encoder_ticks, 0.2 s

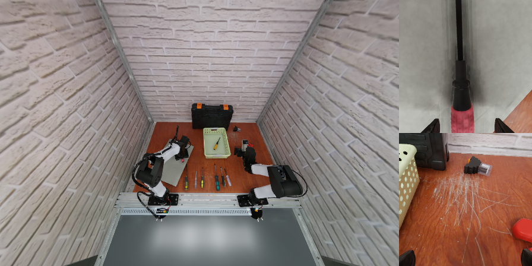R joints 2 84 20 40 7 -2, 375 -287 84, 92 -3 -40, 0 -100 7, 91. L joints -22 94 60 -45 -5 -38, 300 202 45, 19 3 -98, 27 -96 2, 52. Camera -122 65 892, 62 0 -78, 0 -100 1
2065,3002,2278,2506,2132,2030,91,1798,3117,2726,1532,1986,1620,52

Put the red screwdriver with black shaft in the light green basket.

2065,3002,2278,2506,2132,2030,91,1797,3132,2714,1535,1983,1619,52
